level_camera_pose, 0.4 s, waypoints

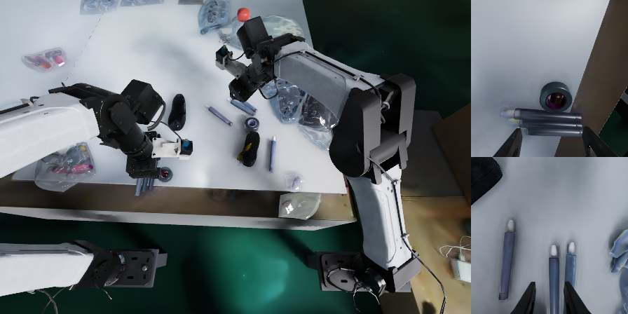R -3 479 452, -40 85 34, 63 -2 78, 31. L -223 485 202, -2 100 0, 13 1 -99, 62. Camera 554, -1 91 42, 100 1 0
R499620363460585534563498578031 L444621301498600500513501401062

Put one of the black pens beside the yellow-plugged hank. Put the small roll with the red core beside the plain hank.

R499620363458585532561500579031 L445620300500600501510501401062
